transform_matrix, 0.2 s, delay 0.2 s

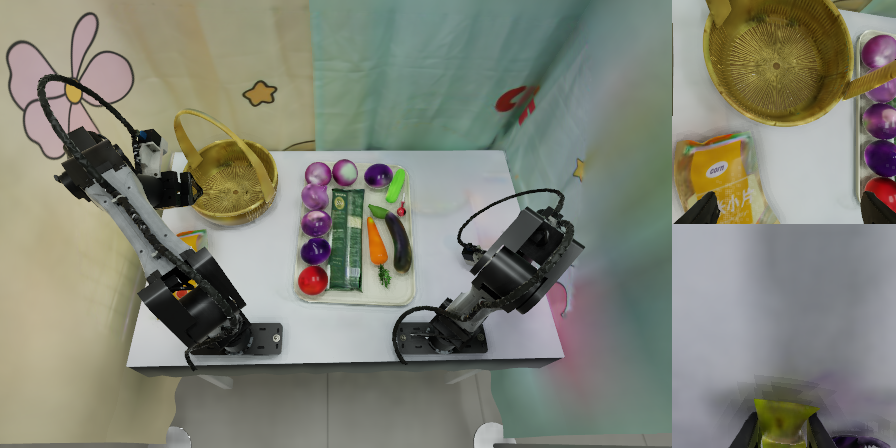R 136 -408 14, -8 -14 -99, 86 -51 0, 29. L 239 330 245, 50 -22 -84, -1 -97 25, 85. Camera -199 30 902, 49 -2 -87, -1 -100 2
right matrix: 0.503 0.860 -0.083 0.136 0.848 -0.510 -0.144 -0.408 -0.166 0.002 -0.986 0.014; gripper: 0.029
left matrix: 0.868 -0.012 0.496 0.239 0.115 -0.968 -0.224 0.330 0.483 0.252 -0.839 0.245; gripper: 0.085

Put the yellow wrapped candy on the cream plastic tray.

right matrix: 0.565 0.819 -0.099 0.135 0.809 -0.573 -0.130 -0.395 -0.163 -0.007 -0.987 0.057; gripper: 0.018
left matrix: 0.868 -0.012 0.497 0.239 0.115 -0.968 -0.224 0.330 0.484 0.251 -0.838 0.245; gripper: 0.084
